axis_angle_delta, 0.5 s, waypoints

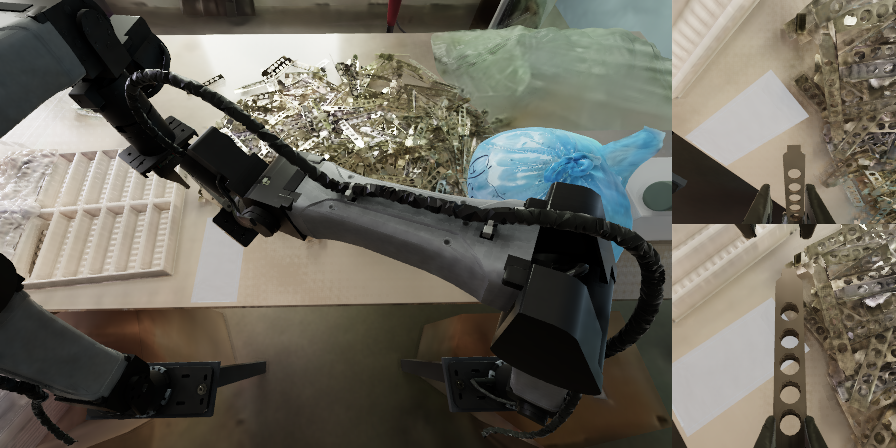R 282 159 126, 32 47 -82, 82 -57 0, 18. L 338 248 162, -6 -8 -99, 80 -60 0, 23. Camera 54 -7 568, 42 -1 -91, -2 -100 0

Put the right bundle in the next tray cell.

right position: 0.0 0.0 0.0; gripper: 0.2
left position: 0.1 -0.6 0.4; rotation: 0.21 0.25 0.95 2.3; gripper: 2.2
